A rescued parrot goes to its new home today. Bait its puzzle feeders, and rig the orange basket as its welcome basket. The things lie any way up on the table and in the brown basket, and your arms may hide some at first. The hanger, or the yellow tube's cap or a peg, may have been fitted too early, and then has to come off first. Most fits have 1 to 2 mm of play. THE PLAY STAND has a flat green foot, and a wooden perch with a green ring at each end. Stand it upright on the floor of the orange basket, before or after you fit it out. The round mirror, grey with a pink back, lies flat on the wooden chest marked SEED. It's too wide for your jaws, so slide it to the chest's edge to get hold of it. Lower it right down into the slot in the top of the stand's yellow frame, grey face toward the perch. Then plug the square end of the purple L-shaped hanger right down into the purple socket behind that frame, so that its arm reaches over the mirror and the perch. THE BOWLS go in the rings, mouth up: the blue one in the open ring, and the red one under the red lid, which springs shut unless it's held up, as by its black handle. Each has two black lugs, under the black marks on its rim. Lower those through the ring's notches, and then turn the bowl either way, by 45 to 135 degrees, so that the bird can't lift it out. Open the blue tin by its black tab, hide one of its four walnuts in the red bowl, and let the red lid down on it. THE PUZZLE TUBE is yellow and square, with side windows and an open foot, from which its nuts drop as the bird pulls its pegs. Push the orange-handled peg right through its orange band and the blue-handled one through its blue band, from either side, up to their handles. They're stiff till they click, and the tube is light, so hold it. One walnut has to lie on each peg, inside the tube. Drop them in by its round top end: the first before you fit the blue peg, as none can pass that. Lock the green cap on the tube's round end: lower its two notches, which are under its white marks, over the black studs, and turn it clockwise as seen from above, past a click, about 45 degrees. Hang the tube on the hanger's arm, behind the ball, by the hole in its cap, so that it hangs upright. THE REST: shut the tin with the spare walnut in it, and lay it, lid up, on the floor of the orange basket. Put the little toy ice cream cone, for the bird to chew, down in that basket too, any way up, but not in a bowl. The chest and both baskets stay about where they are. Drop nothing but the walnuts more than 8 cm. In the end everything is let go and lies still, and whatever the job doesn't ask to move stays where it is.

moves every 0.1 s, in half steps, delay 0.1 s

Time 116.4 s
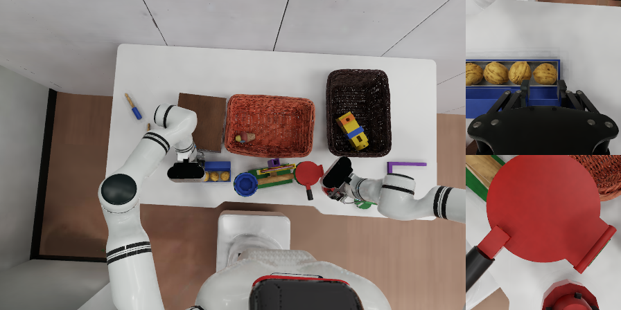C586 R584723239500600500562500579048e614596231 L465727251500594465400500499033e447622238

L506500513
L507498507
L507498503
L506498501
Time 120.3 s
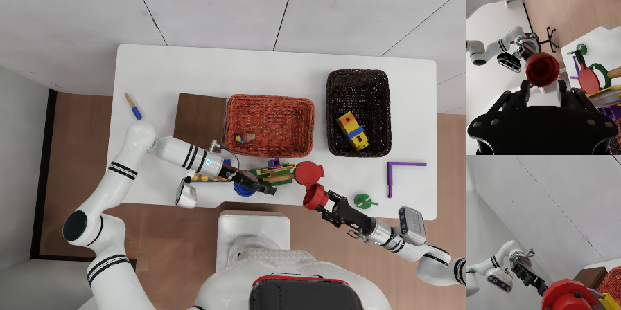C586 R556676233412499548536564568048e641626194 L523670240590529466482593530033e429634221

R476486496504506524490 L526478492501504480500
R472488494504506524490 L528478491500504481500
R481492496503504515490 L516486495501502490500
R491494497500500507490 L514494496501500494500
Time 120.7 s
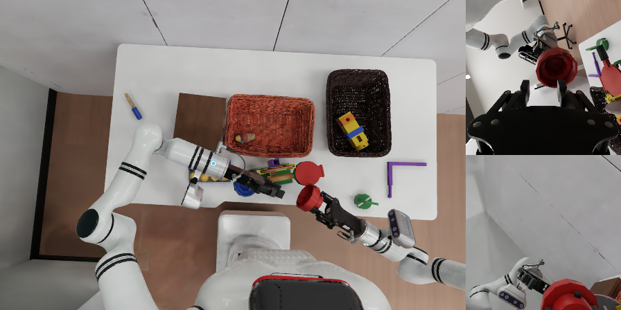C586 R551674232415484551529567568048e637636192 L529665238592516464495595531033e432639221

R499496498 L516496495501500494500
L517498494
L516498495501500497500
L514498496501500497500
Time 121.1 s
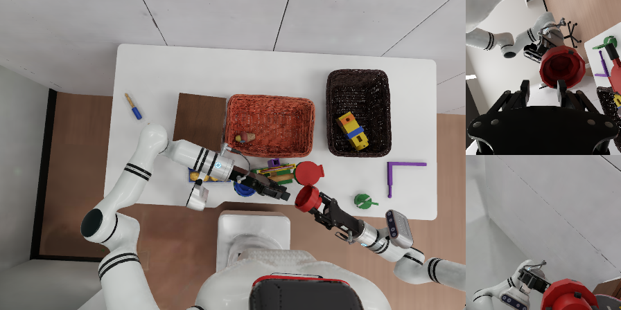C586 R550674232416483551527568568048e636638191 L532664237592513464499595532033e434640221

L511500495499500496500
L511500495
L508502497
hold
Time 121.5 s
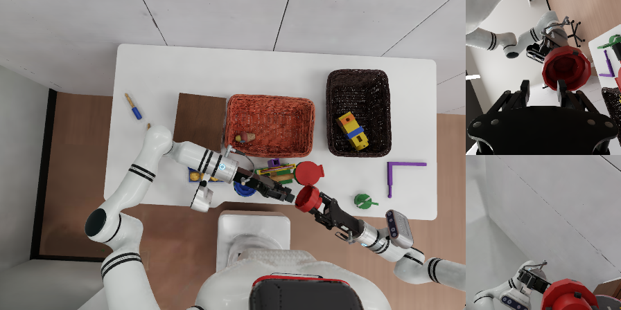C586 R550674232416482551527568568048e636638191 L534663236592511464501595532033e435641221

hold
hold
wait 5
L521502491500500500485
L536504486500500500485
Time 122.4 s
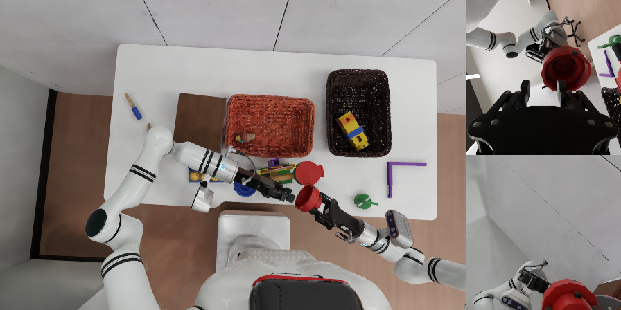C586 R550674232416482551527568568048e636638191 L535664236593512464501595532031e435642220

L538502485500502500490
L530502488
L527502490
L522502490
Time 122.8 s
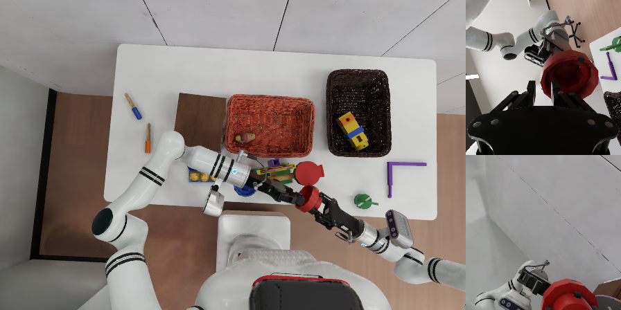C586 R550674232416482551527568568048e636638191 L542664233592512464501595532019e437644220

L516500495
L513500494
L514500496
L514500493
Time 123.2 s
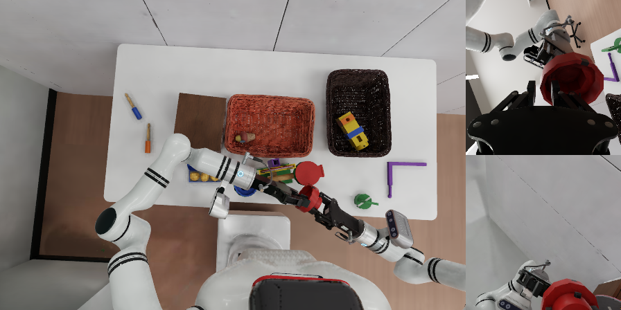C586 R550674232416482551527568568048e636638191 L545665232592512463501595532019e438645220

L516500495
L511500495
L506500498
hold
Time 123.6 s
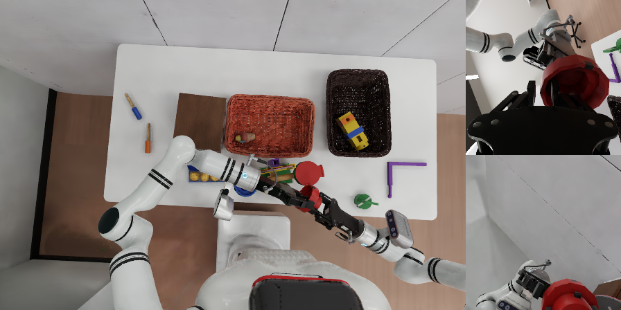C586 R550674232416482551527568568048e636638191 L547665231592512463501595532019e439645220

hold
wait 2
L500500500500500500482
L500500500500500500482
L500500500500500500491
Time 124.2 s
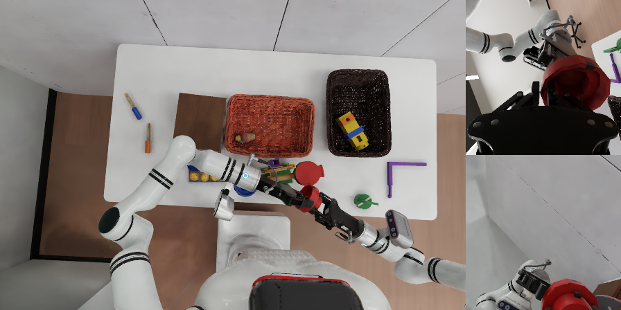C586 R550674232416482551527568568048e636638191 L547665231592512463501595532008e440645220

L500500500500500500495
L500500500500500500495
L500500500500500500495
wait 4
R500500500500500500514
R500500500500500500512
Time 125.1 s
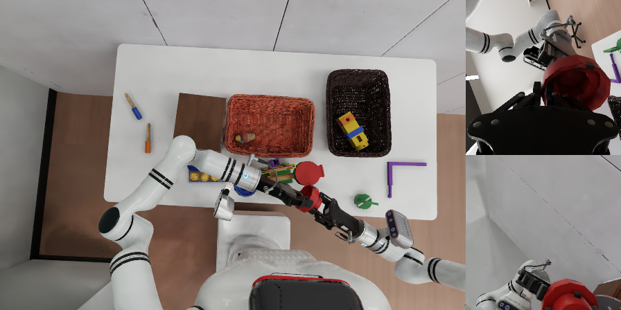C586 R550674232416482551527568568048e636638191 L547665231592512463501595532006e440645220

R500500500500500500511
hold
hold
hold
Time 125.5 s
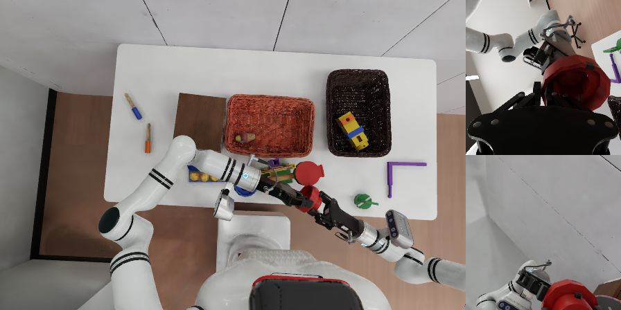C586 R550673232416482551527568568058e636638191 L547665231592512463501595532006e440645220

hold
R509500499 L501500497506504501495
R517498496 L500500493510510501495
R532494494 L498500489520518501495
R542492492 L497500488525524502495
R548490490497500495500 L497500488527526504495
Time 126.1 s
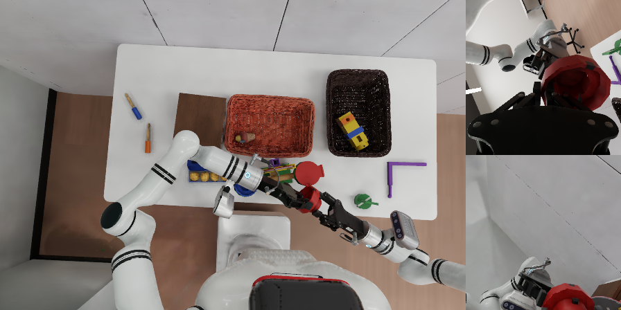C586 R553673231416482551526568568058e637637191 L547665230590515458503592539006e441644223

R548486490495500492500 L496500491527526504495
R545478492491498489500 L495502492527526501495
R542476492487496487500 L496502493527526501495
R536476496485494481500 L494502494527526504495
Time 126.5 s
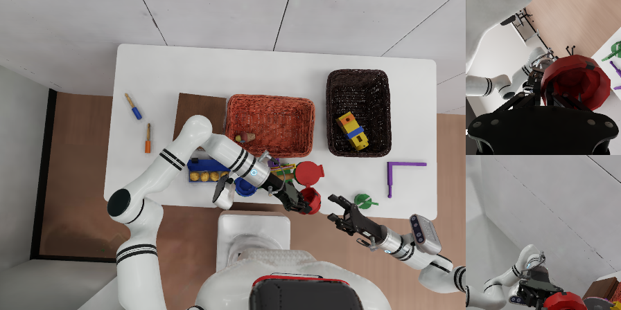C586 R562669229414488550529571565058e642626189 L546666227579527445511582556006e448637232

R529476498483494478500 L494502494528526503495
R524476501482494476500 L493504497528526503495
R523478502481494474500 L493504500527526504495
R521482503482492476500 L491504501527526504495
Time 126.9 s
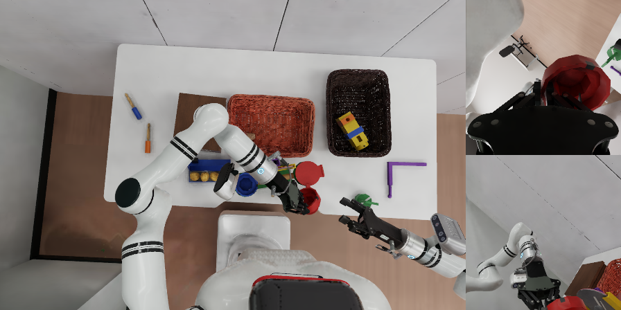C586 R567664228412507547535575556058e646606191 L545667226568540438521570568006e455630237

R519484504484492475500 L491504501527526504495
R515488505484494475500 L491504504528526503495
R515490505484494475500 L490504507528526503495
R513496506484492475500 L489506509527526504495
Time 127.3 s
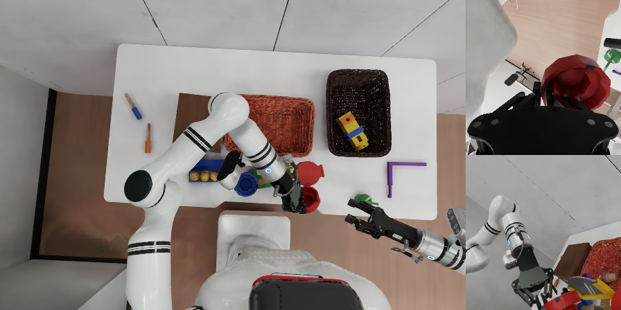C586 R569661228412527540544576547058e643587191 L543668226555553436533557575006e462623241

R510498508486492475500 L490506511527526504495
R505502508486494475500 L493504512527526504495
R503504508486494475500 L493502512525526502495
R499510510486492475500 L492502513527526501495
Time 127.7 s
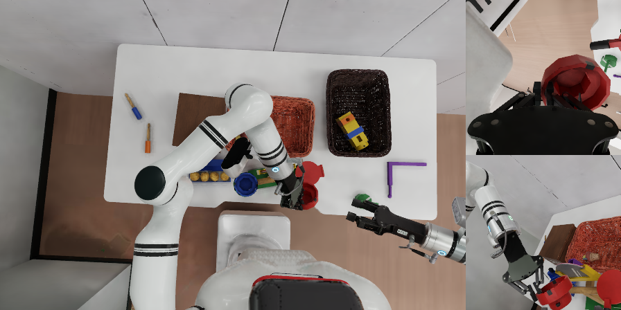C586 R571661228415543532553575540058e639574189 L541669228544565438544545578006e468617243

R499514513486492475500 L491504515528526503495
R496518512486492475500 L490502518528526503495
R494520513486492475500 L493500519527526504495
R492524513486492475500 L493500522527524504495
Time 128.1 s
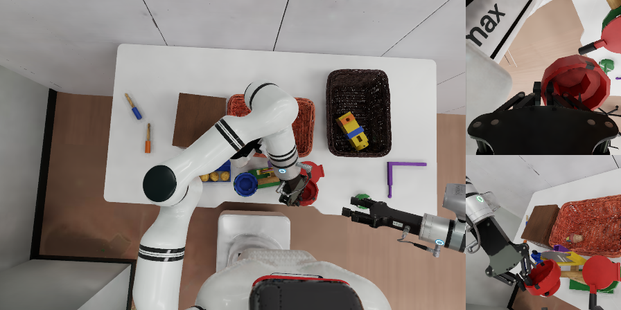C586 R570665230424561520565570531058e634567189 L540670232530578445560529575006e474610244

R489530512487492477500 L494500523528524503495
R483538511486492478500 L495500525528526503495
R483546511483492478500 L496498527528526503495
R482552512481492479500 L497496528528526503495
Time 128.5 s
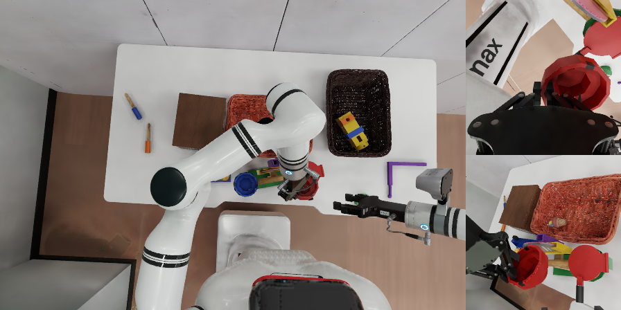C586 R568672232434575510574562525058e630566196 L539671236519588457572517567006e479604243

R480558510482492480500 L498494530527526501495
R480558506485494484500 L500494529525524502495
R484552501487496487500 L499494524521518503495
R487542499489496490500 L500494519517516501495
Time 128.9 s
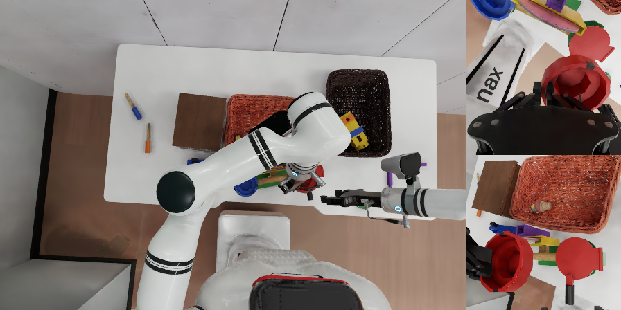C586 R565682234443582499581556520058e624568209 L538670241512594469582508557006e482600243

R493524500494498494500 L500496512510510501495
R493520500497500495500 L499496510508506502495
R494522502497500495500 L500498512510508501495
R493520500495498496500 L500498512510508501495
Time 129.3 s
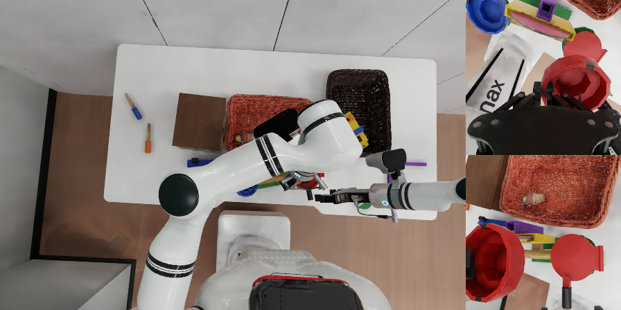C586 R563689234448585494583552518058e620571217 L538670244509597477586504550006e483598242

R496518501 L499496510507506500495
R496516498496500498500 L498496508507506500495
R496516498 L499496510507506500495
R496514501498500497500 L501496509507506500495
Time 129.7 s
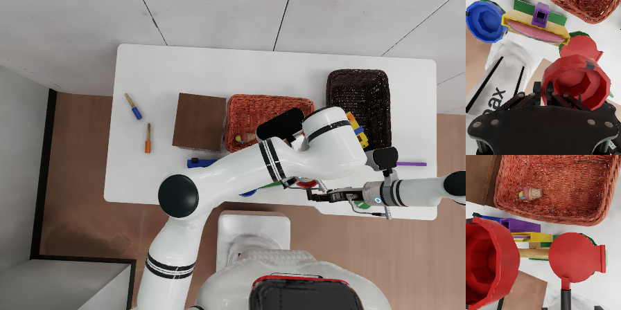C586 R562692234449586492584551517058e617573220 L538669245508598482589502546006e484597242

R496512501 L501498509506504501495
R497508502 L501498504
hold
hold
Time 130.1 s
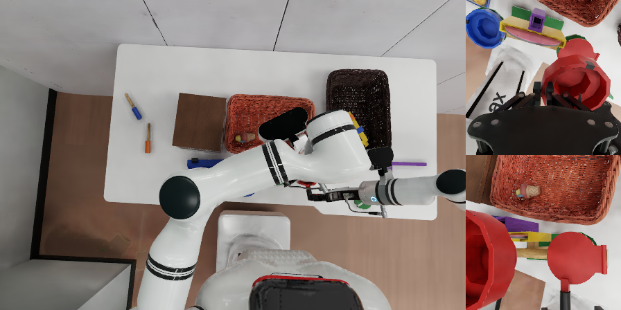C586 R562694234451587491585550517058e616574222 L538669247507599484590501544006e484596242

hold
hold
R492512498498502501473
R486526497498502501473
R490520495499500498481
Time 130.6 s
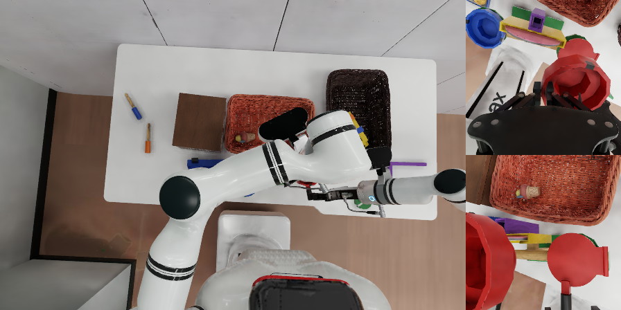C586 R561696235450586491585551516043e616576223 L538669247507599484590501544006e484596242

R490518495
R488520496
R488520493
R495512496
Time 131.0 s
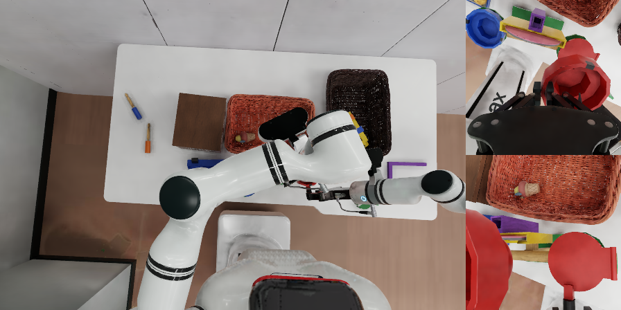C586 R559699234451587491585550516032e615578225 L538669247507599484590501544006e484596242

R494510499
R493512500
R492514498
R493514497
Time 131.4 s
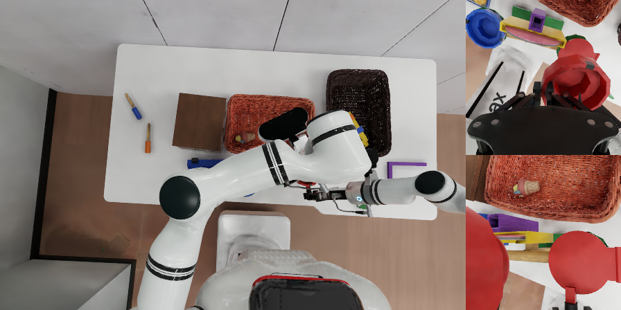C586 R557702234451587491585550516032e614581227 L538669247507599484590501544006e484596242

R493512497
R496506498
hold
hold
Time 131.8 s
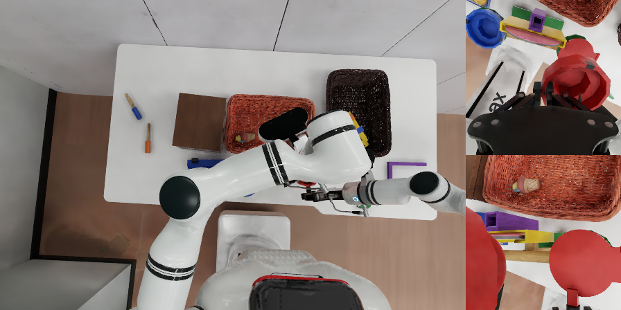C586 R556704233451587491585550516032e614583228 L538669247507599484590501544006e484596242

hold
R500500500500500500469
R500500500500500500469
R500500500500500500481
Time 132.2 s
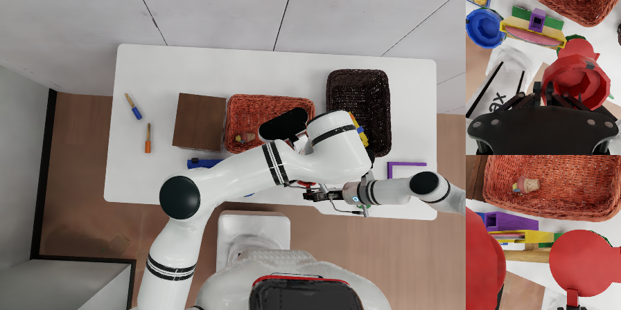C586 R556704233451587491585550516020e614583228 L538669247507599484590501544006e484596242

R500500500500500500485
R500500500500500500485
R500500500500500500485
R503492501
R503482501
R510468501
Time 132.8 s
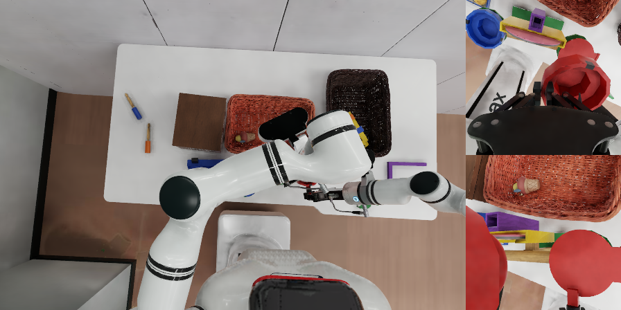C586 R556703233451587491585550516016e614582227 L538669247507599484590501544006e484596242

R517460503
R525460505
R530462506
R539468508
